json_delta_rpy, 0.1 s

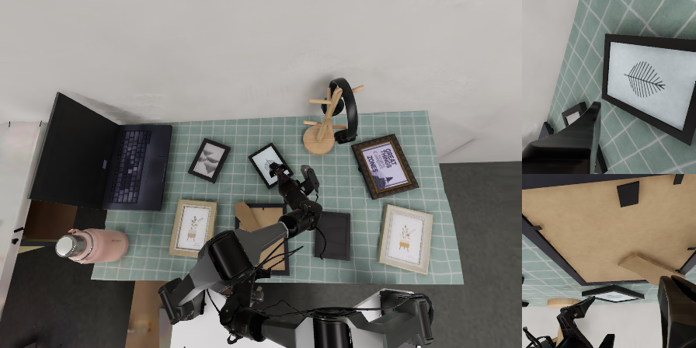R 126 117 69, 68 -5 -73, 7 100 0, 0. L 374 31 73, 65 39 -66, -55 -37 -75, 96. Camera 153 8 893, 27 10 -96, 4 -100 -9

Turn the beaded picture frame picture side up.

{"left": {"position": {"x": 0.1, "y": 0.0, "z": -0.4}, "grip": 0.97}}
